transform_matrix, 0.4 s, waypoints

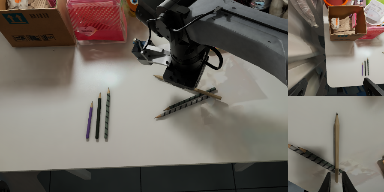R 282 -56 52, -4 -9 -99, 92 -39 0, 21. L 273 352 308, 47 -2 -88, -2 -100 1, 95. Camera 0 -5 709, 35 6 -93, 2 -100 -6
right matrix: 0.389 0.920 -0.039 0.282 0.916 -0.391 -0.094 -0.056 -0.102 0.000 -0.995 0.052; gripper: 0.021
left matrix: 0.883 -0.015 0.470 0.273 -0.008 -1.000 -0.017 0.352 0.470 0.011 -0.883 0.308; gripper: 0.095

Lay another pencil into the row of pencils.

right matrix: 0.384 0.923 -0.025 0.284 0.921 -0.385 -0.063 -0.055 -0.068 0.002 -0.998 0.024
